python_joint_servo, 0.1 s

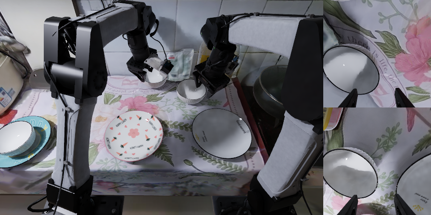R joints 14 104 83 -60 -4 69, 360 -130 100, 14 10 -99, -81 -57 -17, 54. L joints -18 127 117 -70 2 102, 447 79 100, 15 -9 -99, -85 50 -17, 54. Camera -88 14 544, 64 1 -77, 0 -100 -1
right.servo_j([0.241, 1.815, 1.453, -1.048, -0.066, 1.199])
right.gripper.move(0.054)
left.servo_j([-0.307, 2.221, 2.041, -1.222, 0.041, 1.779])
left.gripper.move(0.054)

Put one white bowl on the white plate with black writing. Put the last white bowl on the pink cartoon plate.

right.servo_j([0.243, 1.822, 1.432, -1.022, -0.067, 1.199])
left.servo_j([-0.305, 2.215, 2.006, -1.184, 0.038, 1.781])
